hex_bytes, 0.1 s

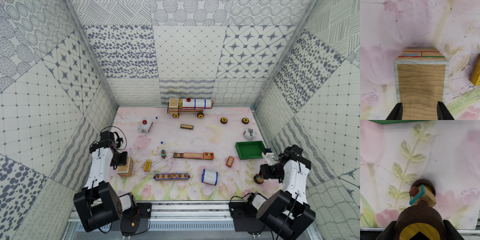R 462 787 264, -2 99 15, 100 2 1, 51. L -323 785 328, -2 99 15, 100 1 8, 40. Camera 894, 0 78 63, 100 0 0

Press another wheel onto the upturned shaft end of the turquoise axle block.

7FA80881F800800800E2A80080080080080080089F
